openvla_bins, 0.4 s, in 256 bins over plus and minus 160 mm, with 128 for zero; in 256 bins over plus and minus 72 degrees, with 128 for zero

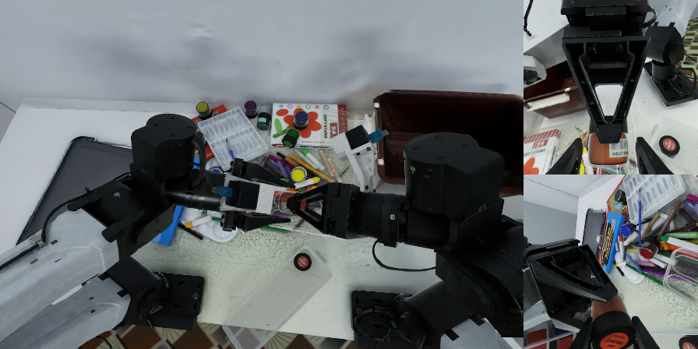R 59 46 383, -80 -5 60, 58 18 79, 35. L 35 43 390, 97 17 17, -15 98 -9, 49. Camera 557, -5 -37 -93

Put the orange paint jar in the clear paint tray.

137 131 127 133 129 132 66 107 129 129 135 128 116 135
